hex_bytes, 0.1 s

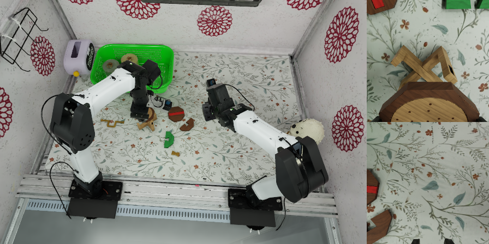R 113 777 493, -14 75 64, 96 -4 27, 21. L -157 791 474, -1 100 1, -12 1 -99, 76. Camera 912, 0 88 48, 100 0 0

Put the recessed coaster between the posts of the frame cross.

800800800800800800C497F67DD803800800800435
